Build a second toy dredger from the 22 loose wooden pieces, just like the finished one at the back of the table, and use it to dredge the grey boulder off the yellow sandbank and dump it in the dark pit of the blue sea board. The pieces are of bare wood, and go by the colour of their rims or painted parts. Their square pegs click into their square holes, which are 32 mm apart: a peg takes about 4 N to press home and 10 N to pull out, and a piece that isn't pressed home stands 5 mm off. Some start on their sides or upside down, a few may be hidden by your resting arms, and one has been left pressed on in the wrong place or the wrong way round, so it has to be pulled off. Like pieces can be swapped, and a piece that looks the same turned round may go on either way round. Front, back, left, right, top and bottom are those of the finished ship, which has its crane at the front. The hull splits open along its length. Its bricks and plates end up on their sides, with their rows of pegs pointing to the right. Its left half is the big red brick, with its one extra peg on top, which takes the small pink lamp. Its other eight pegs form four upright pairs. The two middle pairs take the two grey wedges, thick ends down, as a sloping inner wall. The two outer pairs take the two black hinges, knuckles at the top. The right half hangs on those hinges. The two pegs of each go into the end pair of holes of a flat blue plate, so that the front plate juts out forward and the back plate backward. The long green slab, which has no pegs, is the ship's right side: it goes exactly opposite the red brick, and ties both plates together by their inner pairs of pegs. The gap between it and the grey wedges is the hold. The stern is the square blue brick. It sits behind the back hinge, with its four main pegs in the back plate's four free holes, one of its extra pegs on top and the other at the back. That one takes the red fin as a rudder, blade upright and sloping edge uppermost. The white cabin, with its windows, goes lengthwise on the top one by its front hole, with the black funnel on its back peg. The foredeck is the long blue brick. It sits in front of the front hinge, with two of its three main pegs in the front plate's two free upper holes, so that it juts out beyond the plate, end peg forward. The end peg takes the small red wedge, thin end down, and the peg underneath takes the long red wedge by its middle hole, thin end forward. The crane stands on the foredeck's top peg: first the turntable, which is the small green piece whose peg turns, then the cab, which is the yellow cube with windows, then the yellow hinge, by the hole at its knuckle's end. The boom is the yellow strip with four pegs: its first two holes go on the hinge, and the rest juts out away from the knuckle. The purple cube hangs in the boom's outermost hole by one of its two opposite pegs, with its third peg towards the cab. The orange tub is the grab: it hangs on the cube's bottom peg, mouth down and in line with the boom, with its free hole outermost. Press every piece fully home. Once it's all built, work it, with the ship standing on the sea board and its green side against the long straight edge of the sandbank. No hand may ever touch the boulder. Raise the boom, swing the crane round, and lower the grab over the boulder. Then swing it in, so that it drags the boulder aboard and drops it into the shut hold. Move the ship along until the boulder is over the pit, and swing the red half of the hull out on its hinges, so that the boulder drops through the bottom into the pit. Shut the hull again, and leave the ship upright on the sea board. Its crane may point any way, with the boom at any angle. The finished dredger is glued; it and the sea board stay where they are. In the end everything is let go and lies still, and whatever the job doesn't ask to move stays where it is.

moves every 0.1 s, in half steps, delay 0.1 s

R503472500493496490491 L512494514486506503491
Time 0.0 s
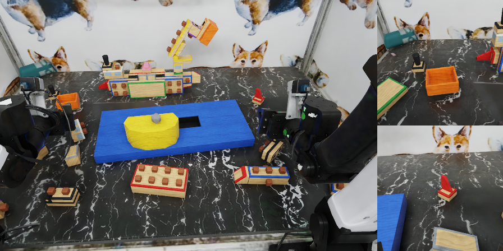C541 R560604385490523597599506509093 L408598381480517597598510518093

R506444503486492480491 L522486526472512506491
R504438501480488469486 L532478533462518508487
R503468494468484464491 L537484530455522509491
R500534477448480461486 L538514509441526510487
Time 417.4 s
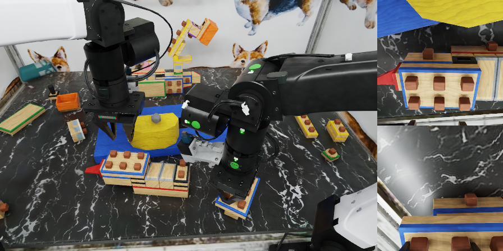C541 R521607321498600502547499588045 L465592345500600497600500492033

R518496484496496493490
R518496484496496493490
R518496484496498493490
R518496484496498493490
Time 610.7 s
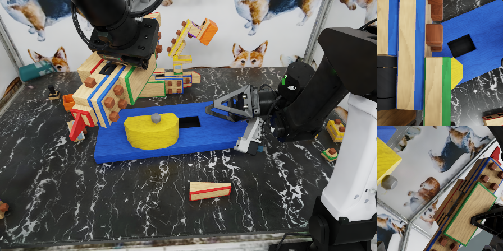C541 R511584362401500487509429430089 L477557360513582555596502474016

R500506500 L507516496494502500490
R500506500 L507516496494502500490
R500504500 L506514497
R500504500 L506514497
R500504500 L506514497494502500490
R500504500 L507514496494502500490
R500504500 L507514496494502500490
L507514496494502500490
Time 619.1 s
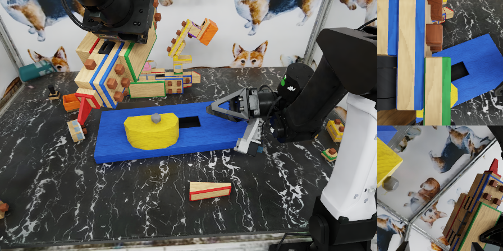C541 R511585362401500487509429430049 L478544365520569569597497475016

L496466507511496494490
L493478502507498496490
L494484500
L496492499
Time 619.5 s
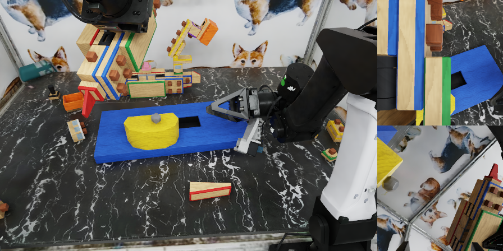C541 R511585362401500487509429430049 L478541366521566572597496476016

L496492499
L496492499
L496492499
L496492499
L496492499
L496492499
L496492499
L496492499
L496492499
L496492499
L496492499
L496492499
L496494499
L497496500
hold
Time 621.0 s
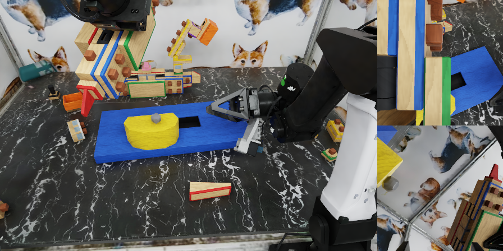C541 R511585362401500487509429430049 L478539366521565573597495476016

hold
L501506501
L501506501
L501506501
L501506501
L500506500
L501506501
L501506501
L501506501
L501506501
L501506501
L501506501
L500506500
R499498501494502500500 L500506500
R499498504490504499500 L501506501
R497498509482506499500 L501506501
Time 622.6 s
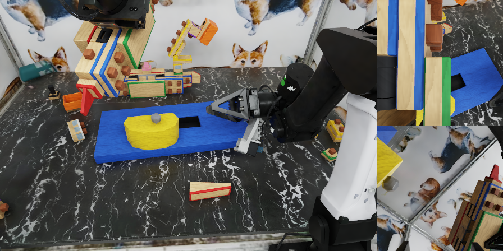C541 R511585362401500487509428431049 L478539366521565573597495476016

R497496511473508499500 L500506500
R496492516466512498500 L500506500
R496490518460514498500 L500506500
R495488520456516497500 L501506501
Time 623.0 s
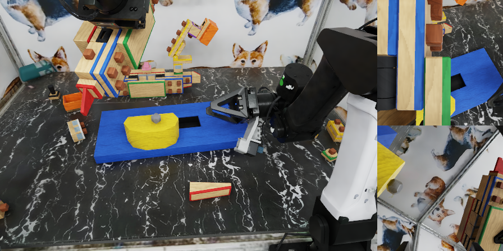C541 R511585364400500491506418442049 L478539366521565573597495476016

R495492523450518497500 L501506501
R495498523443520495500 L500506500
R498504523438522493500 L500506500
R498508520433522491500 L500506500
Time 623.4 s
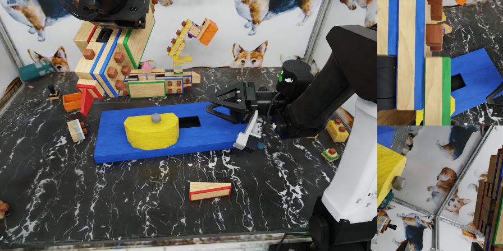C541 R511585367400500498500408461049 L478539366521565573597495476016

R497512514431522491500 L501506501
R497520511426524490500 L500506500
R499528507423524487500 L500506500
R501532499422524486500 L500506500
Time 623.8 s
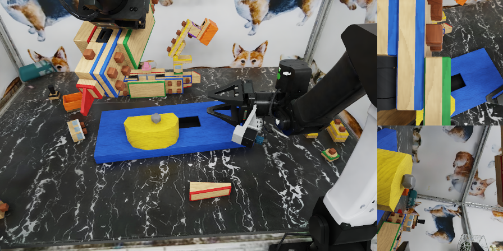C541 R511588369401507510492400496049 L478539366521565573597495476016

R504536493421524484500 L500504500
R505542486418526484500
R508546477418526482500
R512550467416526480500
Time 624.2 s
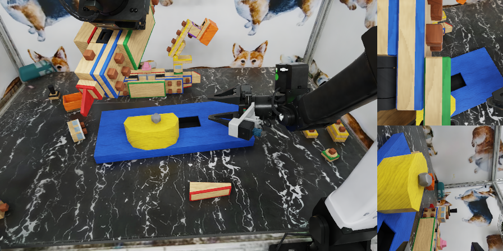C541 R512592368403518517488405528049 L478540366521565573597496476016

R516552460418526479500
R519554452418524479500
R520556442419524477500
R521554435420524476500
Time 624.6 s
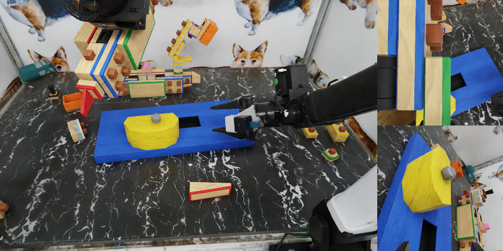C541 R515598364408534520485422561049 L478540366521565573597496476016

R523552427423522476500
R525548422426522476500
R528546419429520476500
R530542415432520476500
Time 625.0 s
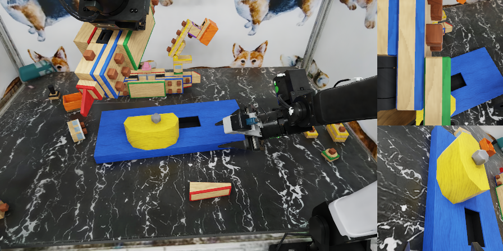C541 R519605354416552515486451586049 L478540366521565573597496476016

R528536413436518477500
R528532413439516477500
R527526415443514478500
R525522419449512481500
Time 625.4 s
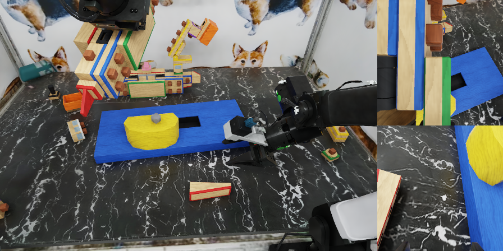C541 R522609345422562509489473596049 L478540366521565573597496476016

R523516425456510482500
R519512432462508485500
R514510439466506486500
R512506447472506489500
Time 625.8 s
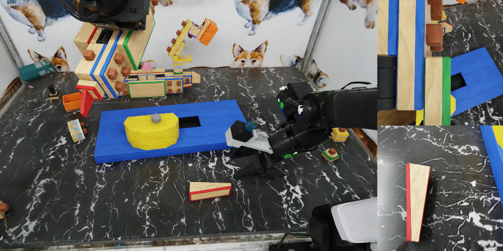C541 R525611338428569501493491599049 L478540366521565573597496476016

R509502459479504493500
R505500469484502496500
R501500476490500499500
R500498480492500500500
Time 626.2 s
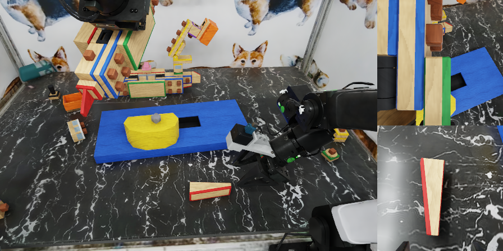C541 R526612335430571498494497600049 L478540366521565573597496476016

R498498482494500500500
R500496483494500500500
R500496483494500500500
R498496484
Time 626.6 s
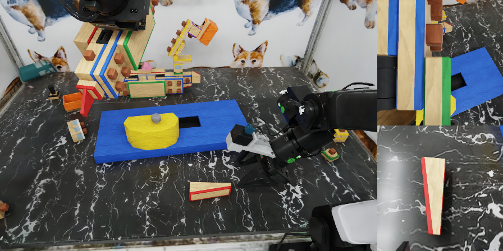C541 R527612334430572498495498600049 L478540366521565573597496476016

R498496484494498500500
R498496484
R498496484
R498496484
R497496486
R497494486
R497494486
R497494486
R497494486
R497494486
R497494489
R498494493
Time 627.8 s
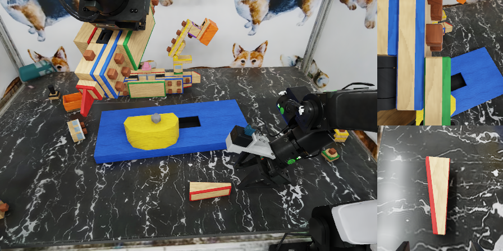C541 R527612333431572496494500600049 L478540366521565573597496476016

R499496496
R499496499
R497496500
R497496500
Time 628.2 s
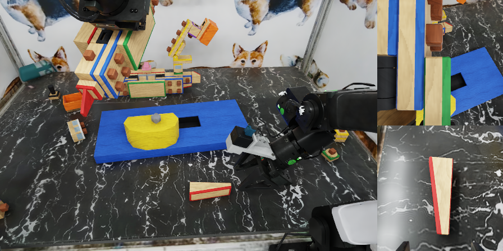C541 R527612332431572495494500600049 L477540366521565573597496476016

R499496501
R499496501
R499496501
R499496501 L489538497489500506490
R499496501 L457616487462502519490
R499496501 L424684463434500528490
R499496501 L420682448428500525490
R499496501 L450614446448504514490
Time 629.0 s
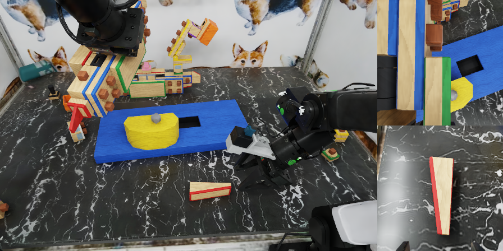C541 R527612332431572495494500600049 L467562365509582557598503480016

R499496501 L485542455472506503490
R497496500 L502500469489506497490
R497496500 L502494474493506496490
R497496500 L501494476493504499490
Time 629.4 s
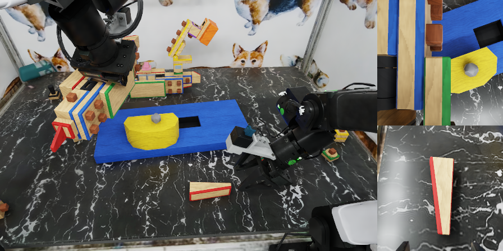C541 R527612332431572495494500600049 L465568363508587549598503480016

L500494477493504499490
L500496477493504499490
L500496477493504499490
L498496479494504500490
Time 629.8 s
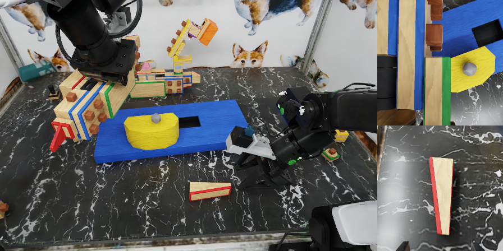C541 R527611332431572496494500600049 L465568362508587548598502479016

L498496479494502500490
L498496479494502500490
L498496479494502500490
R479514502 L498496479494502500490
R459532502 L498496479494502500490
R448544502 L497498480494502500490
R452550509 L497498483
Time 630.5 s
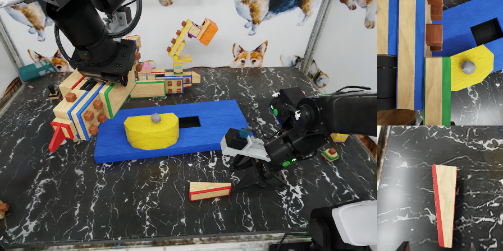C541 R521614330430571492490501599049 L465567361509587548597502478016

R461542521503508500500 L498498490
R469538526507510498500 L500500494
R476534524508508497500 L501500496
R481530520507508496500
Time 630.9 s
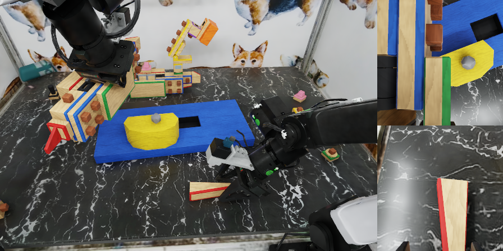C541 R515619330429570491490503599049 L465567360509588547597502478016

R485528519507506496500
R490526516507506496500
R492528514507506496500
R492528511507506496500
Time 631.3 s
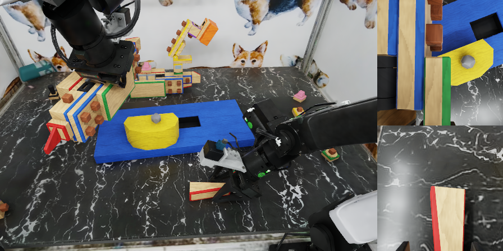C541 R513621331428569492491503600049 L465567360509588546597502477016

R493524510506504494500
R497520511506504494500
R499518513507504496500
R500516511507504496500
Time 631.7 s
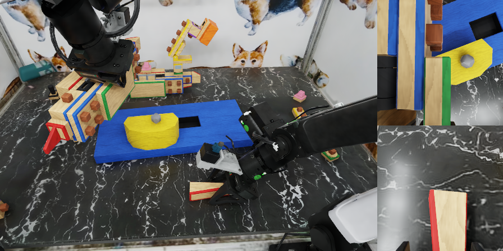C541 R511622331429569492492503600049 L465567360509588546597502478016

R502516510507504496500
R504516507506504494500
R504518507506502494500
R506516506506502494500
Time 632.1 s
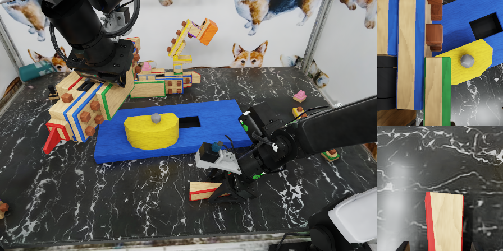C541 R511622331428569493492502600049 L465567360509588546597502478016

R506516506506502494500
R506516506506502494500
R506516506506502494500
R506516506506502494500
R506516506506502494500
R506516506506502494500
R503514506504502496500
R501508504
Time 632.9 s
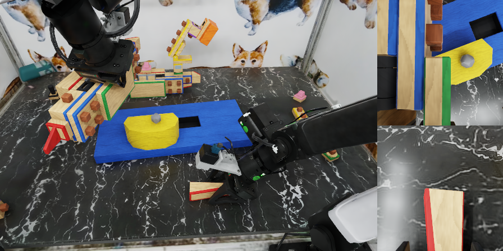C541 R512624331429571494493501600049 L465567360509588546597502478016

R501504504
hold
hold
hold
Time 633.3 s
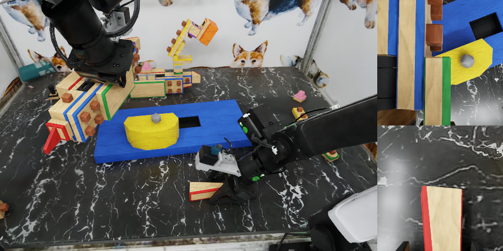C541 R512624332430571495493500600049 L465567360509588546597502478016

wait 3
R499500501501500499460
R500500500500500500460
R500500500500500500470
R499500499500500500476
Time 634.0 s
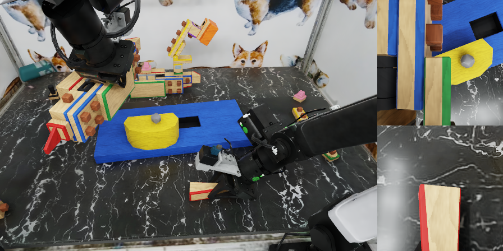C541 R512625332430571495493500600024 L465567360509588546597502478016

R500498500500500500476
R500498500500500500476
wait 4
R500486500
R500474500
R499456501
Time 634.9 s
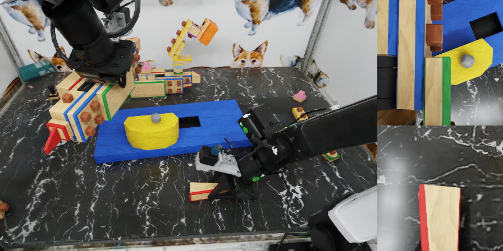C541 R512624331430572495494501600024 L465567360509588546597502478016

R496438504
R487428507487508499490
R483428503472516498490
R480440498459524494490
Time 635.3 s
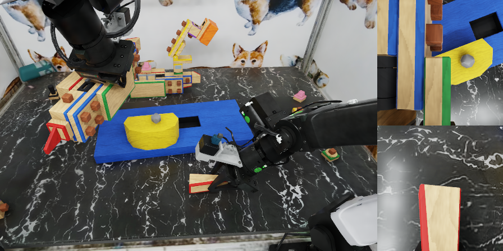C541 R510613334430571495498504600024 L465567360509588546597502478016

R483452492452528492490
R483462486448530491490
R483468489446532490490
R479466490448532491490
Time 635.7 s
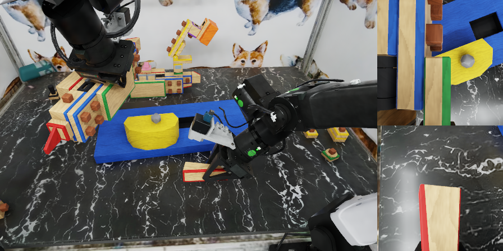C541 R508608333433573489513526596024 L465567360509588546597502478016

R477464492448534491490
R476464491449534492490
R474464489449534492490
R474466489449534490490
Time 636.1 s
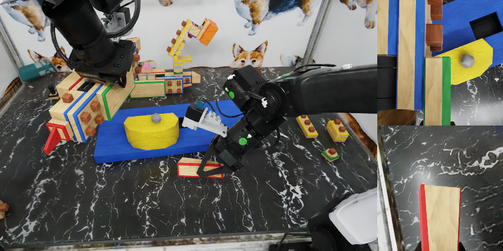C541 R505605333435574485528543586024 L465567360509588546597502478016

R473466491449532490490
R473466491450532491490
R473466488450532491490
R473468485450532488490
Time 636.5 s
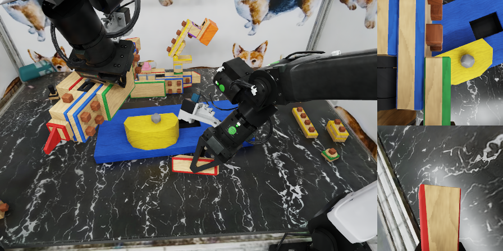C541 R502602332437575478547559566024 L465567360509588546597502478016

R471468486450532488490
R471468486452534487490
R473470488452534487490
R471472486452534487490
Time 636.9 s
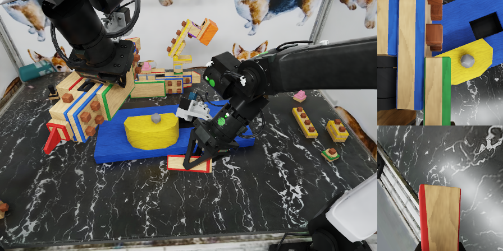C541 R499599331439575473560565547024 L465567360509588546597502478016

R473474488453532485490
R471476486452532484490
R471476486453532482490
R471476486454534481490
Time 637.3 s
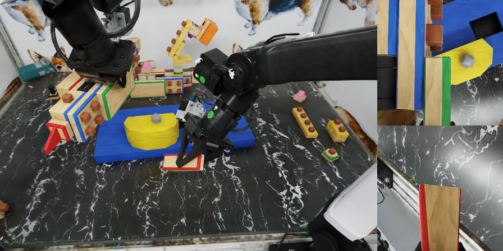C541 R495598331442574467573565519024 L465567360509588546597502478016

R473478485454534481490
R473480485454534481490
R471484486456534480490
R471486486454532478490
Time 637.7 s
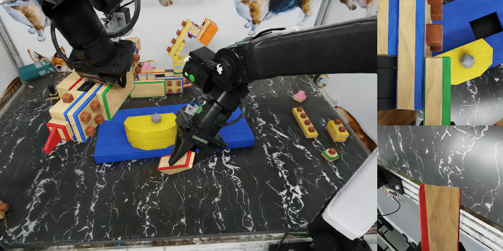C541 R492597329444574462581558494024 L465567360509588546597502478016

R470488485456532477490
R471490486456532477490
R471494484457534475490
R473498485459534474490
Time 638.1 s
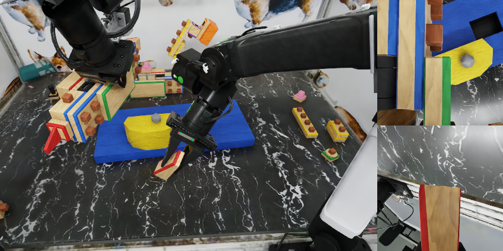C541 R488598328447573457585544471024 L465567360509588546597502478016

R473502482459534474490
R473510485459534474490
R473516485460534472490
R476532485464530477490
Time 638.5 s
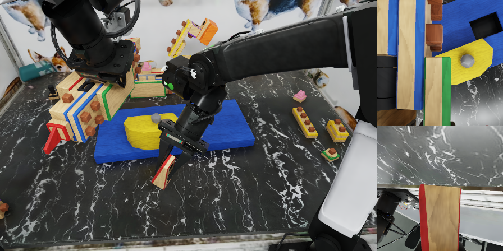C541 R486602326451573452584524451024 L465567360509588546597502478016

R479538488473524482490
R483542489477518486490
R488540486480514489490
R491536489486510495490
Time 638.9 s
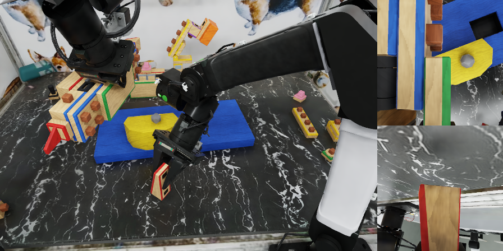C541 R484608325452572450580513442024 L465567360509588546597502478016

R493528490490506499490
R493520493493502502490
R493518493493500502490
R494518492494500500490
